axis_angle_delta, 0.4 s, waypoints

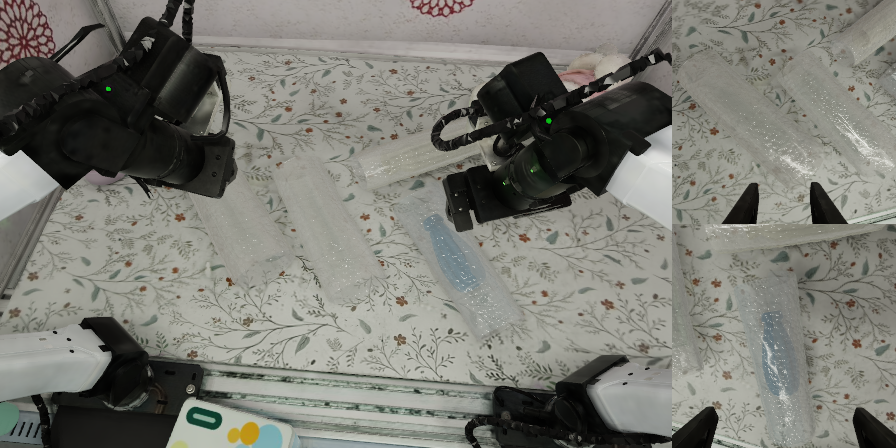R 233 -169 189, 33 9 -94, 31 -95 2, 92. L 223 180 243, 51 -14 -85, -22 -98 3, 35. Camera -121 3 692, 52 4 -85, 8 -100 0

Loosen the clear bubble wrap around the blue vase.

right position: -0.5 0.2 -12.4; rotation: -0.23 0.62 0.75 12.4; gripper: 9.2
left position: -6.6 -12.4 -2.4; rotation: -0.46 -0.85 0.27 6.6
